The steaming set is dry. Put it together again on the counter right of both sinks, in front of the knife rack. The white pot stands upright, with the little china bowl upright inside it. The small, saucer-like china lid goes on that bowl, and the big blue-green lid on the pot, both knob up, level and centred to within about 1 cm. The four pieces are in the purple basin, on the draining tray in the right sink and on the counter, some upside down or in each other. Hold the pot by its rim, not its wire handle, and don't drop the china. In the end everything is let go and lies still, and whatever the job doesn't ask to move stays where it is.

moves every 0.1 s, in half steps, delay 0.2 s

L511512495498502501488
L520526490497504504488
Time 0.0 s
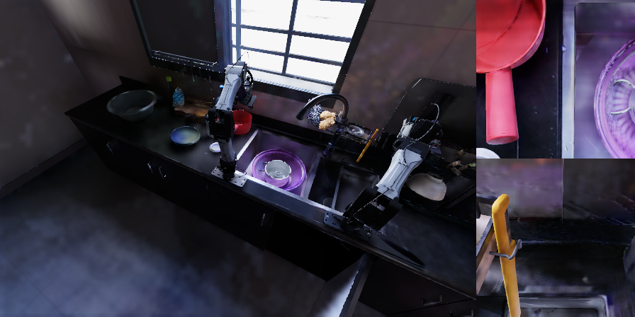C546 R665641406538552576589500455092 L509645486520589541589501454092

L532540484497506504494
L537542479499504503500
L541544475499504503500
L545546473499504503500
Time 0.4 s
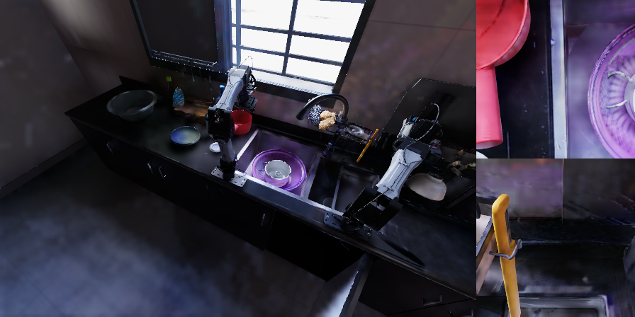C546 R665641406538552576589500455092 L513651485520591536586501450080

L545550473497504504500
L544554471495504503500
L543556474495504503500
L544556476494506505500
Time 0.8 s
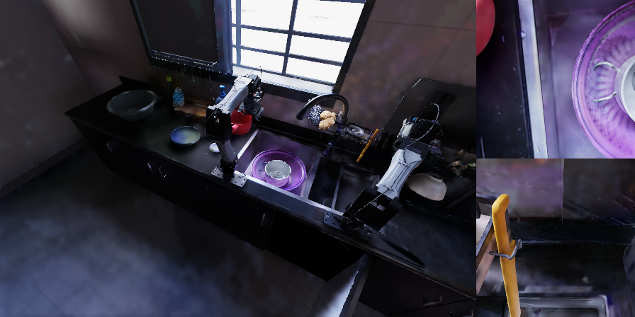C546 R665641406538552576589500455092 L523662480520593531583501444080

L528536484
L530540485496502504500
L538550483496504504500
L546564475495508507500
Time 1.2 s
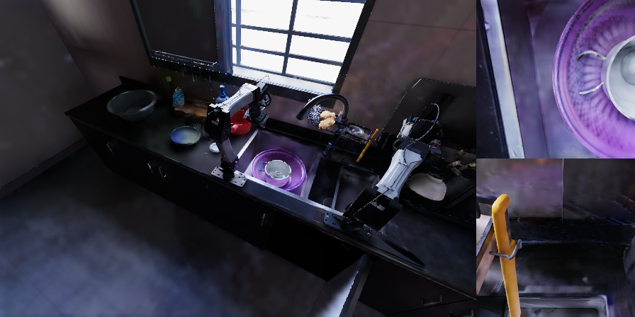C546 R665641406538552576589500455092 L529670476520594528580501440080

L546568472493510508500
L545564473496510509500
L545562473497510508500
L546562470499510507500
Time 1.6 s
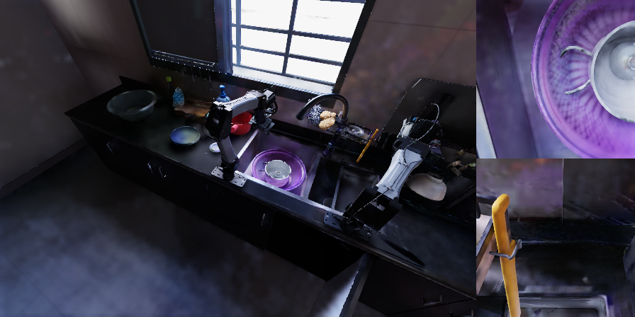C546 R665641406538552576589500455092 L536679472519595523575501434080

L546562470502512508500
L545562469502512508500
L543562470502512508500
L543562470501512506500
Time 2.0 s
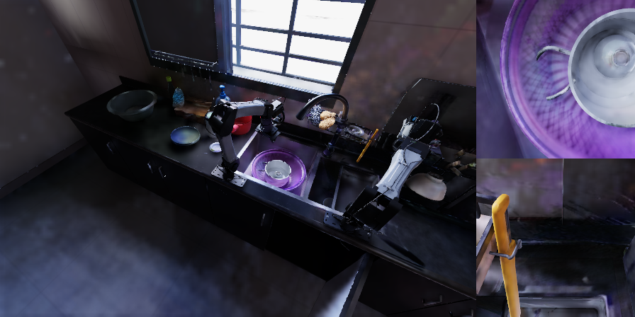C546 R665641406538552576589500455092 L546691466518596521568503427080

L543562470500512504500
L544562467496514502500
L544562462494514501500
L530544471494510501500
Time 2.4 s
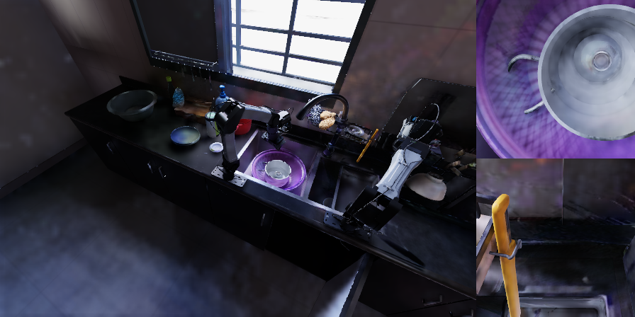C546 R665641406538552576589500455092 L554700460518596519561504421080

L527544473494508501500
L530542479495508498500
L525540479493508499500
L516542479494506501500
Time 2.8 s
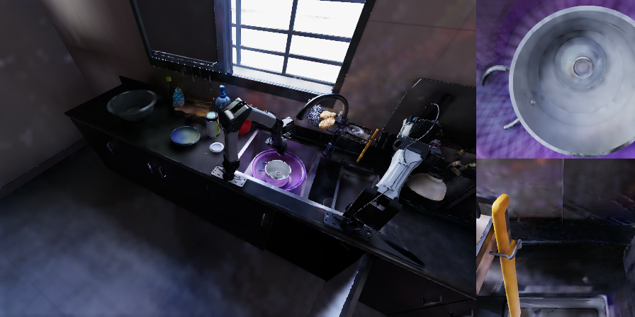C546 R665641406538552576589500455092 L559707458519597518557504418080

L514536484496506500500
L513534485496506500500
L509530487496504500500
L508522489
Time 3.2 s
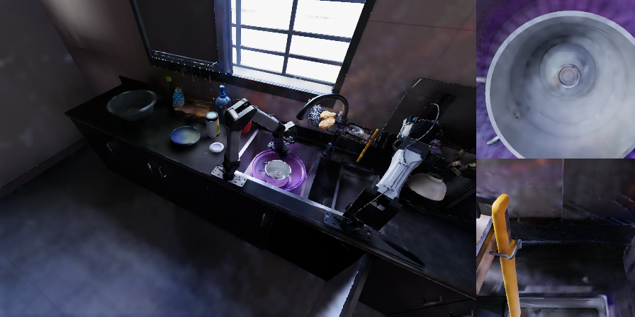C546 R665641406538552576589500455092 L562713456520597515554502416080

L506522490
L504522491
L503524492
L503526492
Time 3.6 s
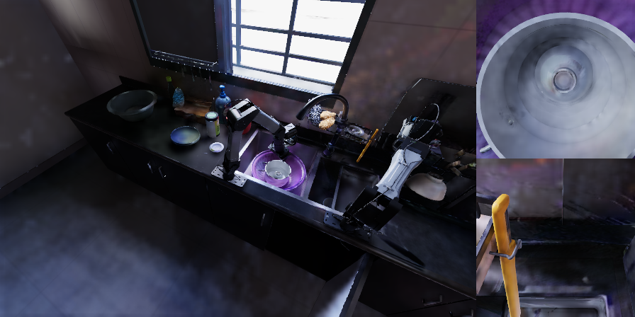C546 R665641406538552576589500455092 L563716456521597515554501416080

L503520492
L502514490
L503510492
L503508492
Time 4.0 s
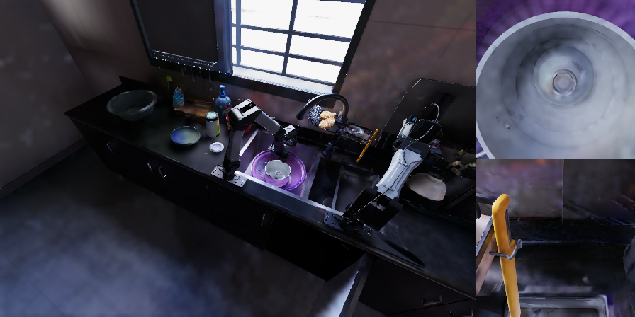C546 R665641406538552576589500455092 L563718455520597515554502416080

L503508492
L503508492
L503508492
L503508492
L501506493
L500502496
hold
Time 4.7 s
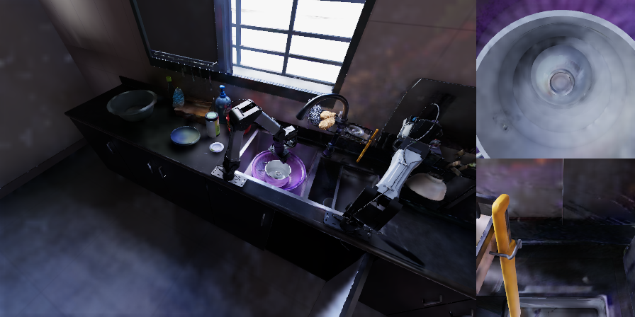C546 R665641406538552576589500455092 L563719455520597514553501415080

hold
L503514501499502498500
L506528504499506498500
L507548505498508501500
L505558506499510503500
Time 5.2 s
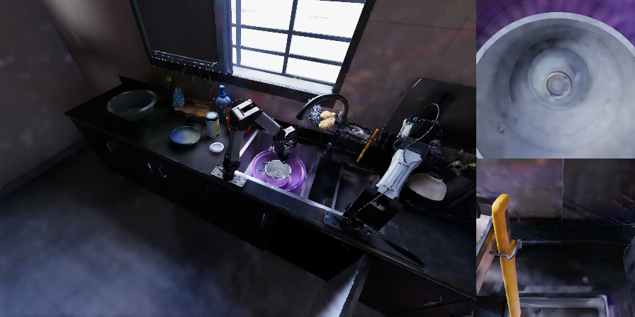C546 R665641406538552576589500455092 L565721455522597514553500415080

L506568508499510503500
L505572511499512503500
L508572512499512503500
L507572514499510503500
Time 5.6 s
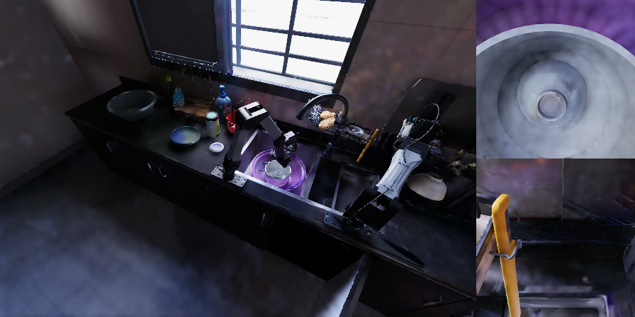C546 R665641406538552576589500455092 L567732455523596512549499413080

L512568519501508502500
L517566521502506499500
L520558521503504496500
L525552523503504496500
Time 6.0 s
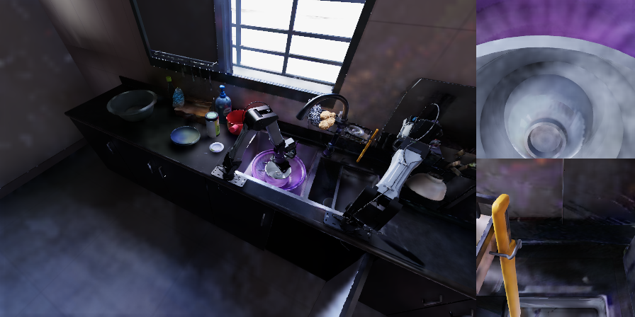C546 R665641406538552576589500455092 L569745456522597511545500411080

L523544524
L523540524504500496500
L521520523504500494500
L518516522
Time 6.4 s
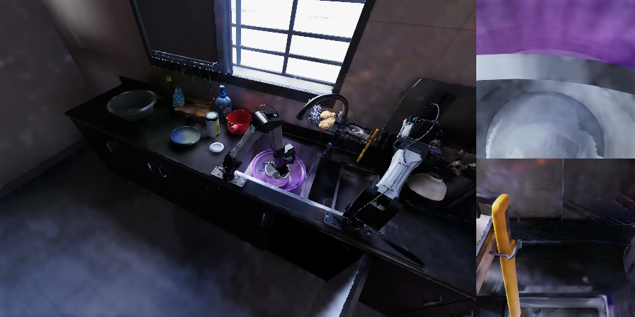C546 R665641406538552576589500455092 L570755456522597510543500410080

L521514523504500494500
L520512521
L516510519
L519508520
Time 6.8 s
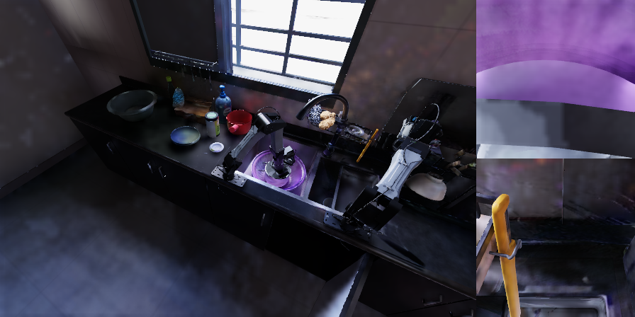C546 R665641406538552576589500455092 L569759456523597510543500410080

L520504521
L519500520
L521494521
L517496516503500496500
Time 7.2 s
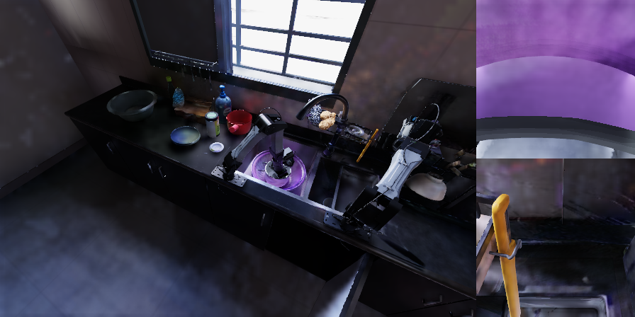C546 R665641406538552576589500455092 L569761456523597511544500410080

L513498512502502499500
L508500507
L506502504501502502500
L504504504
L504502507
L504502507
L504502507
L504502507
L504502507
L504502507
L504502507
L504502507
L503502505
hold
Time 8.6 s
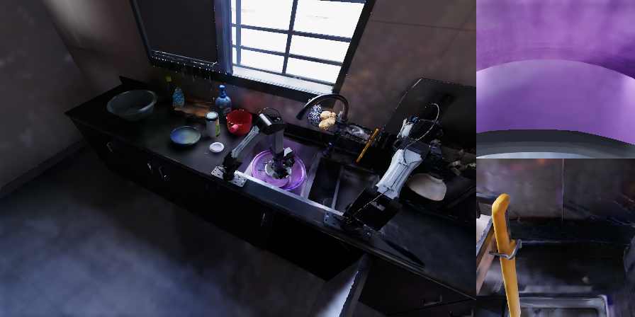C546 R665641406538552576589500455092 L570761456522597510543500410080

hold
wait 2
L500502500500500500494
L500502500500500500494
L497502499500500500488
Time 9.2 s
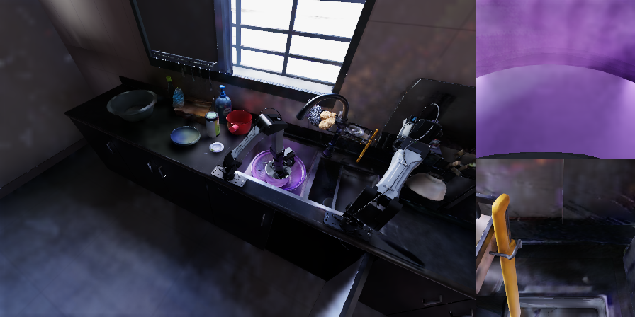C546 R665641406538552576589500455092 L570761457522597511543500410079

L497502499500500500488
L496502497500500500488
L497502499500500500488
L497502499500500500494
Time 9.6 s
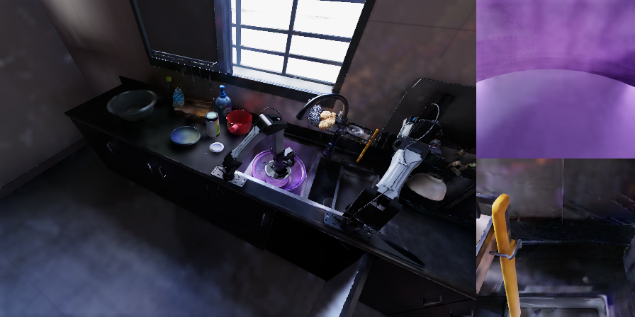C546 R665641406538552576589500455092 L570761457522597511543500410066

L497502499500500500494
L496502497500500500494
L497502499500500500504
L496502497
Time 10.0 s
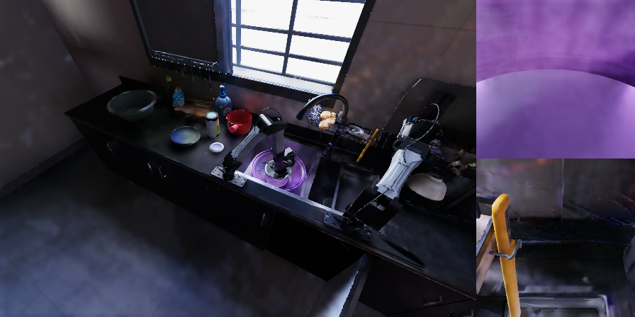C546 R665641406538552576589500455092 L570761457522597511543500410066

L497500499
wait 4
L496502497
hold
L496502497
L496502500
L496502500
L495490498
L494478496
L494468496
L496458497
L501450502
L509448504
L517452507503500492500
L521456510504500491500
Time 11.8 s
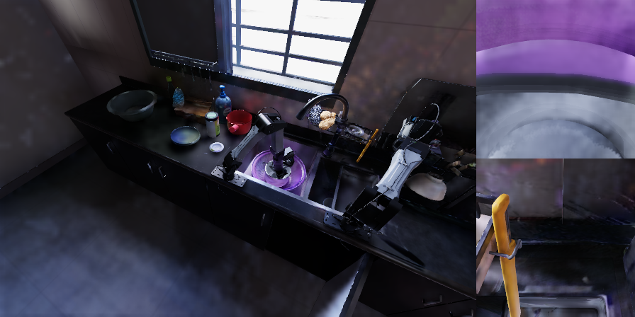C546 R665641406538552576589500455092 L567760455518598509543501410066

L521460510504500491500
L521462510504500489500
L523462511505500488500
L522462509505500488500
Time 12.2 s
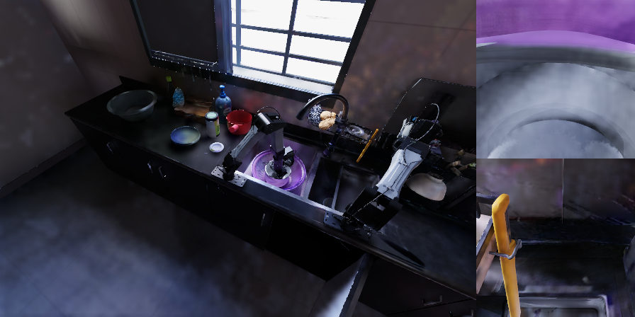C546 R665641406538552576589500455092 L567759455517598509543501410066

L522462509505500488500
L522462509505500488500
L523462511505500488500
L523460511505500488500
L523460511505500488500
L523460511505500488500
L523462511505500488500
L500500500500500500500
L500500500
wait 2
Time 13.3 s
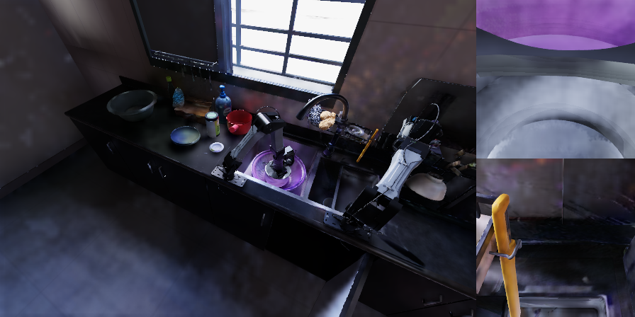C546 R665641406538552576589500455092 L567758455518598509543501410066

hold
hold
hold
hold
L504500503
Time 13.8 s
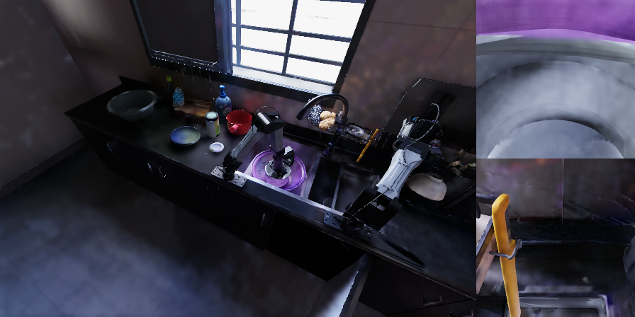C546 R665641406538552576589500455092 L567758455517598509543501410066

R486512498496498502460 L506490504501500497500
R470524497493496504460 L509482504
R454536498488494508475 L514470506504500494500
R447534497487494506492 L522456509504500489500
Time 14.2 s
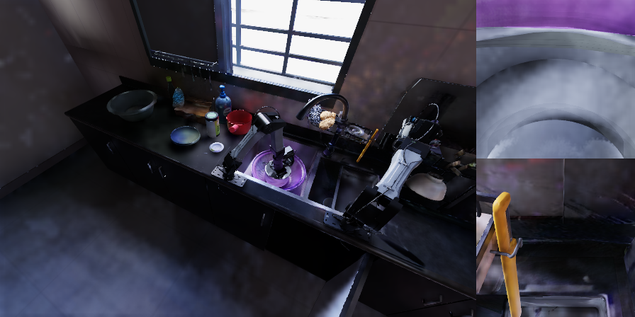C546 R663643406536555576590501457053 L566758455516598508543501410066

R444536495486496507500 L527434513504500487500
R442542491484496508500 L529416513506500486500
R444544490484498508500 L531402513506500486500
R446546491484500508500 L531396513506500486500
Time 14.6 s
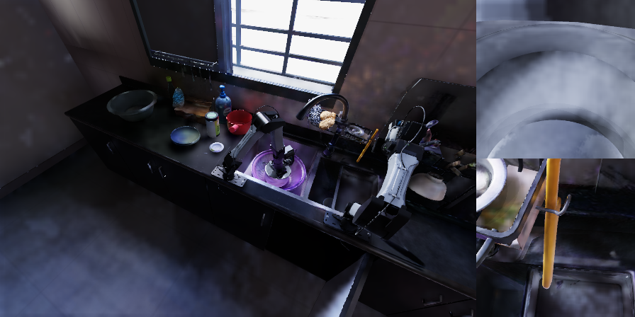C546 R651649405527562574594501465046 L567753455517598509543501410066

R449548492485502510500 L528392515506500486500
R453548492485504510500 L533386517507500483500
R472532494490506507500 L534406519506500481500
R472538498487508506500 L514420515505500484500
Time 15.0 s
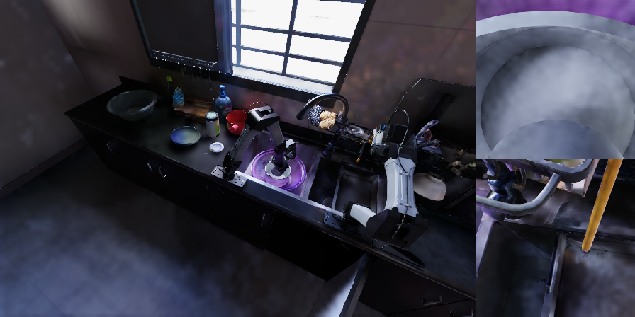C546 R640657405519570569596503471046 L566741455517598509543501410066

R462548501484506508500 L487432509500500491500
R451558505479506511500 L470434506499500494500
R452560506479510511500 L464438504500500491500
R453558510480512510500 L455448500498500492500
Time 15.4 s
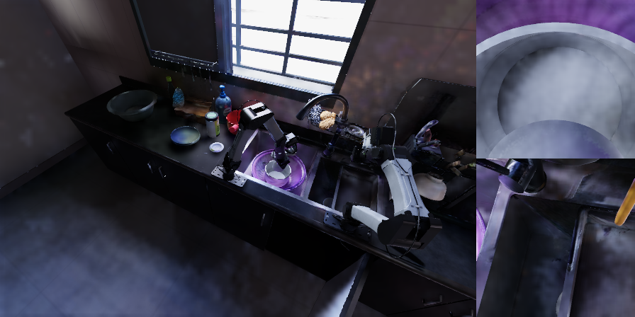C546 R632664405514576563596504473046 L566731456520598509543500410066

R453556510482514509500 L450456498496500493500
R453554513484516508500 L451458500496498493500
R452552515486516507500 L451456500497496490500
R450550516487516506500 L452456502497494490500
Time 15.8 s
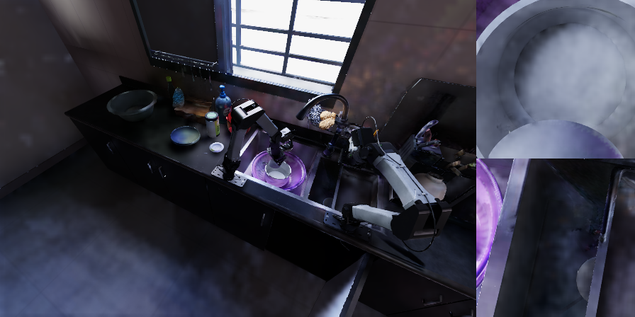C546 R622674406510584553596506473046 L558725457520598508544498410066

R450548516487516504500 L452456502497494490500
R446542518488518504500 L453458504500492491500
R445536523490518503500 L452460502500492491500
R442532527492520502500 L453460504502490490500
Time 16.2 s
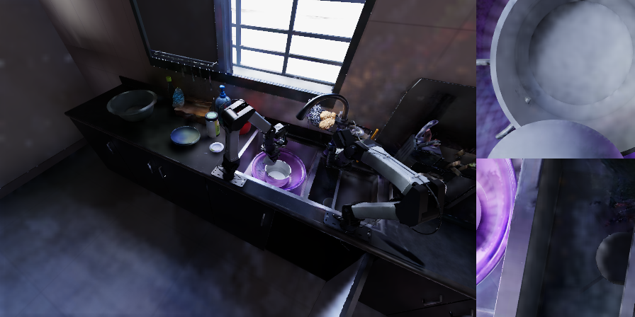C546 R614682408509589545595505470046 L551719457522597508547496412066

R439528530495520503500 L453460504502488490500
R437522539497522504500 L453462504504488489500
R434520542499522503500 L452464502504488489500
R433520545497524504500 L450466503505490488500
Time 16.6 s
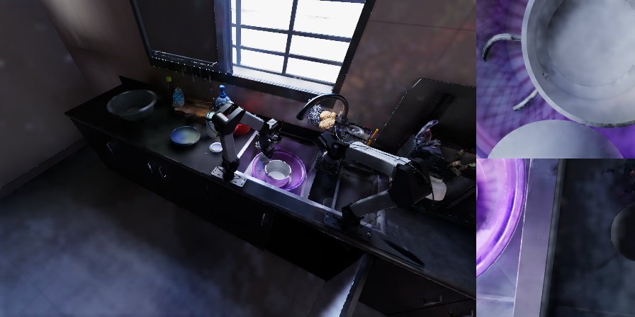C546 R603692410512594533593500464046 L542712459525596510553495416066

R430522544497524504500 L449466501505490488500
R432520547497526504500 L450468503508490489500
R429522547496528506500 L452468502508490489500
R432520552496530506500 L452470502509492491500
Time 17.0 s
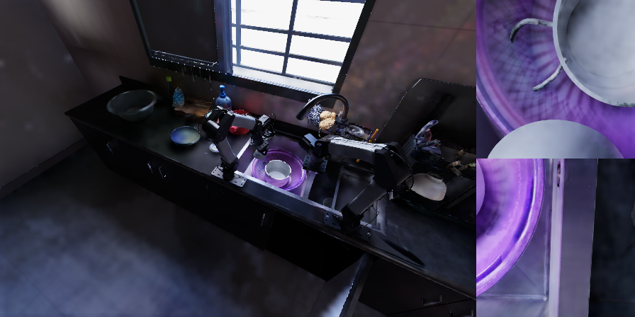C546 R593699415516596524590497456046 L533706460528595516559496420066

R433520554495532507500 L452470502510492493500
R434520560497534508500 L456472502510494493500
R435522562498534510500 L460474500511494495500
R445524559500534509500 L466480499509496496500
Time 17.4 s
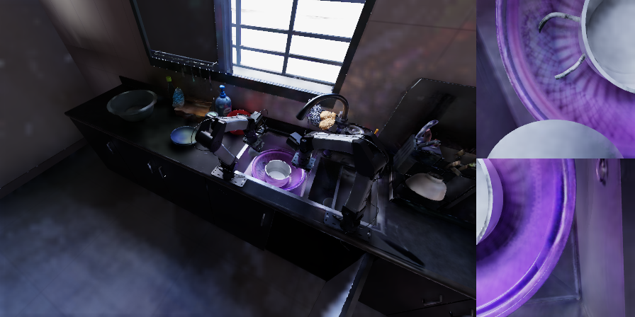C546 R583704423517597518582496443046 L525701461529593522564498424066

R455524554500532509500 L474486497507496496500
R470518542501524506500 L483492497504498496500
R478518536503520505500 L491498496
R482518531504516503500 L496502496
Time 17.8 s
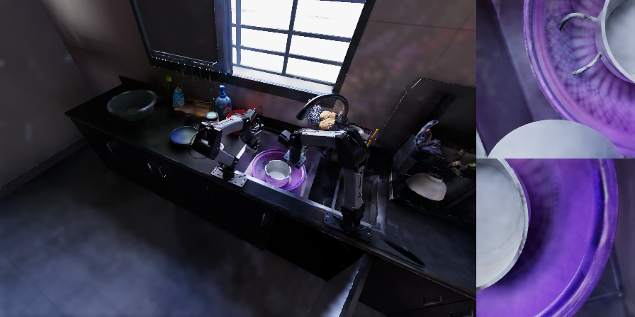C546 R576710430516598513574497432046 L520697462530592527567500426066

R486520530504514503500 L497504495
R489518528504512503500 L497504495
R491508527504508503500 L497504495
R493508526504506503500 L497504495
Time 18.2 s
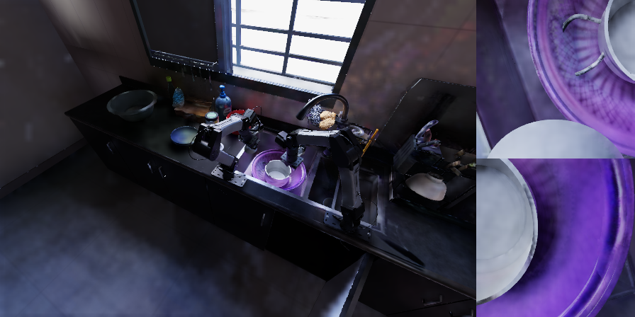C546 R575713432517598511570496429046 L520697462530591528567501425066

R494510523504506503500 L497504495
R495514521504504503500 L500502496
R496516520 L500502496
R499516516 L500502496
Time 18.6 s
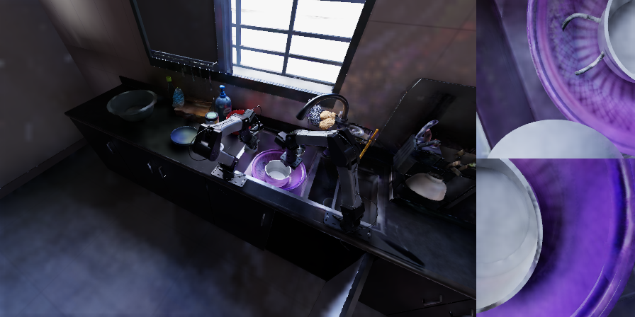C546 R574715433516598511569497428046 L520697462530591527567500425066

R502514513 L500502496
R504512507 L500502496
R504510507 L500502496
R504510507 L500502496
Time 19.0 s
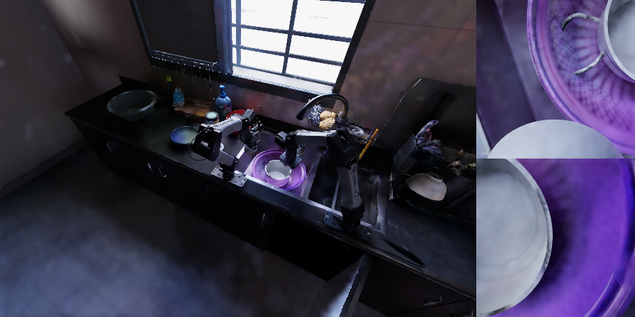C546 R574715434515598513569499427046 L520697462530591527567500425066

R504510507
R503510505
R503510505
R503508505
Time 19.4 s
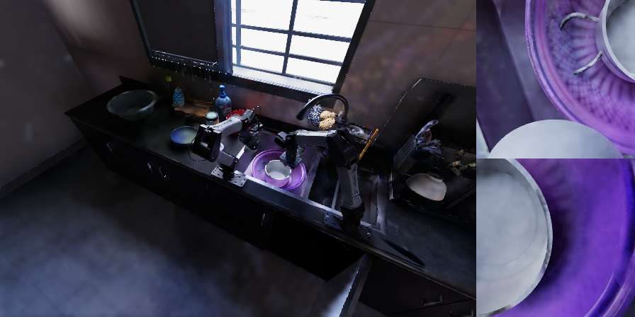C546 R574716434515598513569499427046 L520697461531591527566500425066

R501506506
R501506506
R501504506
R501502506
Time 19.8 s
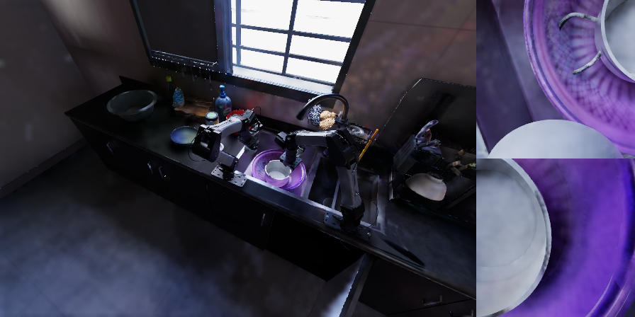C546 R574717434516598512568498427046 L520698461531591527566500425066

R499500507
R500500504
R500500504
R500500504
R500500504
R500500504
R500500504
R500500504
R498500505
R498498505
R498498505
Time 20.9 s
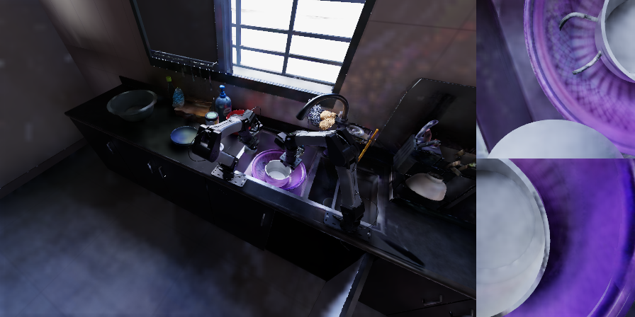C546 R574717434516598511568498427046 L520698461531591527566500425066

R498496505
R498496505
R500510509504502498500
R500524513
R504546513
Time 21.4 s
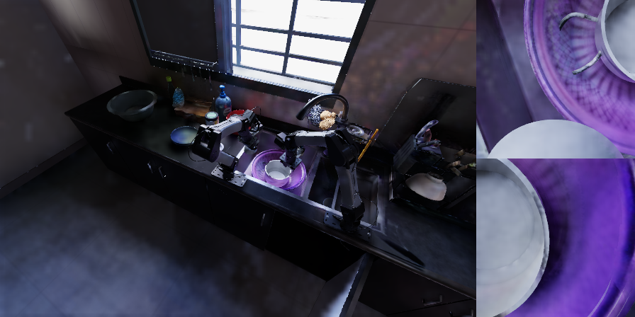C546 R574718435515598512568498427046 L520698461531591527566500425066

R512558510
R517570507
R524580499496498493500
R524582495494498492500
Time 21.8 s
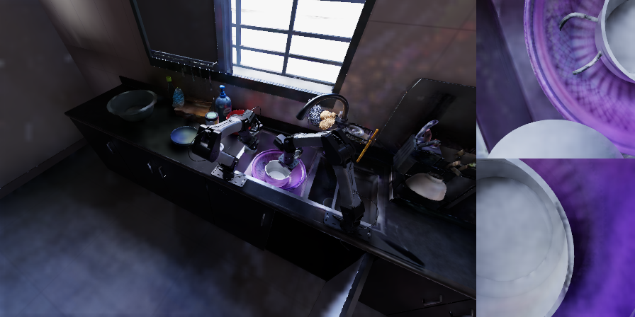C546 R573725439514598515567502426046 L520698461531591527566500425066

R525576492494496492500
R520552490495496494500
R518542491495496494500
R516538492497496495500
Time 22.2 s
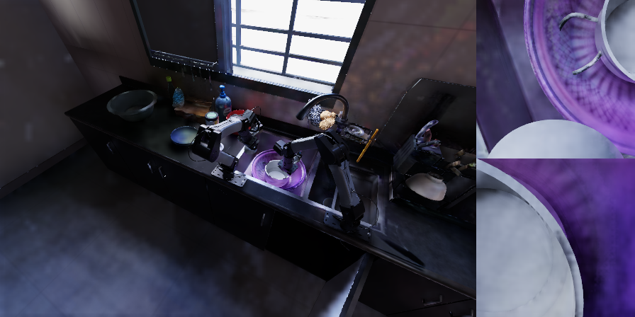C546 R575736440514598514566501425046 L520698461531591527566500425066

R514538493497494495500
R517536489495494494500
R517532489495494494500
R517528489495496494500
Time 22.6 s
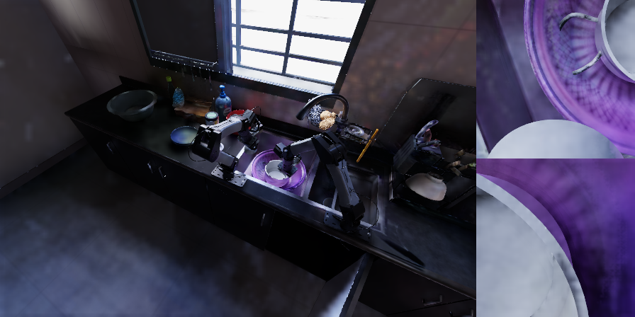C546 R575742441514598514566501425046 L520698461531591527566500425066

R515526490497496495500
R514524488496496496500
R515524486496496496500
R517524485496494496500
